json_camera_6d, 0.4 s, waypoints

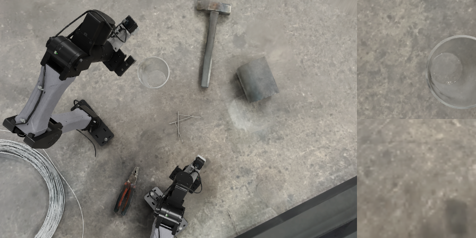R 54 177 1038, 39 -47 79, 82 57 -6, 6. L -168 -210 833, 34 -26 90, 65 76 -3, 92. Camera 1134, 0 -5 -100
{"right": {"position": [0.054, 0.177, 1.038], "rotation": [0.425, -0.673, -0.605, 0.817, 0.573, -0.063], "gripper": 0.006}, "left": {"position": [-0.168, -0.210, 0.833], "rotation": [0.674, -0.603, -0.427, 0.654, 0.755, -0.033], "gripper": 0.092}}

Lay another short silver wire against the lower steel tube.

{"right": {"position": [0.024, 0.110, 1.017], "rotation": [0.174, -0.720, -0.672, 0.970, 0.243, -0.009], "gripper": 0.005}, "left": {"position": [-0.168, -0.209, 0.833], "rotation": [0.674, -0.603, -0.427, 0.654, 0.756, -0.034], "gripper": 0.092}}
